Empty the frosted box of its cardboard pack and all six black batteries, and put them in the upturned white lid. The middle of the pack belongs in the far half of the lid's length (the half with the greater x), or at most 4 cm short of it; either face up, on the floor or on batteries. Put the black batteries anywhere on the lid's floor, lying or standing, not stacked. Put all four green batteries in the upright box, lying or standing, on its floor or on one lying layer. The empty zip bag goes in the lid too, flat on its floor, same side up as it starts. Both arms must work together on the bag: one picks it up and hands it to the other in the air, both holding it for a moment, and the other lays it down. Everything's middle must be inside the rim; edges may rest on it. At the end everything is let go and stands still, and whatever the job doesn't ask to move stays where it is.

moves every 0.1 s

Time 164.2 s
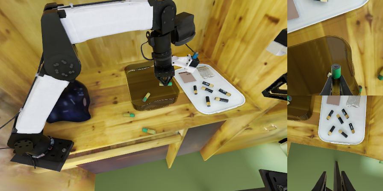C549 R575562303485588545594498534026 L515587339514599500496501400014

L497531517499497500490
L500523508
L504521505501499497490
L505520506501498496490
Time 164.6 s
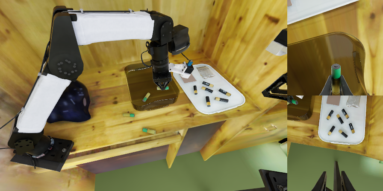C549 R575562303485588545594498534026 L513596342512599499497499400014

L504519506501498496490
L505514506501498496490
L506509506501498496490
L505508506501498496490
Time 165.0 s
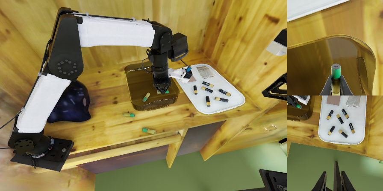C549 R575562303485588545594498534026 L514602342513599500497500400014

L502508504500498497490
L500510503
L500508503
L501507504
